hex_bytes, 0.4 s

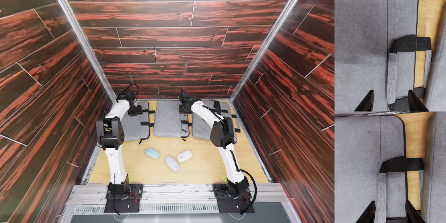R 137 703 571, 2 88 48, 100 1 -7, 45. L -235 708 550, 15 93 33, 98 -19 11, 45. Camera 801, 0 78 63, 100 1 0

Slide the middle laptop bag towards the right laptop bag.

82277F8448137D780387084E82C8417E87E2800869
